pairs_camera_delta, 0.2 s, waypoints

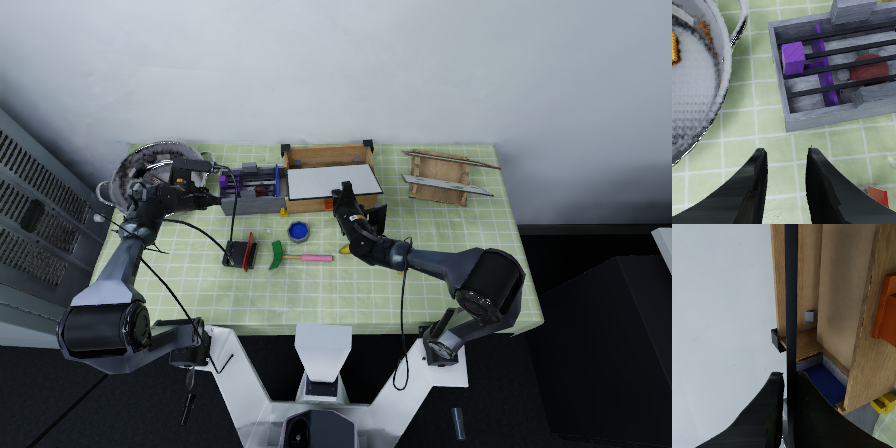R 5 -73 894, -30 -56 77, 0 81 59, 4. L -333 -70 881, 5 -11 99, 99 11 -4, 20. Camera 938, 2 -46 -89

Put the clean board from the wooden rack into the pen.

R: position x=-13 y=-3 z=+8 rotation rx=+3.3 ry=+2.7 rz=+1.0 grip=-4 | L: position x=+0 y=+0 z=-1 rotation rx=-0.1 ry=+0.1 rz=-0.1 grip=-1
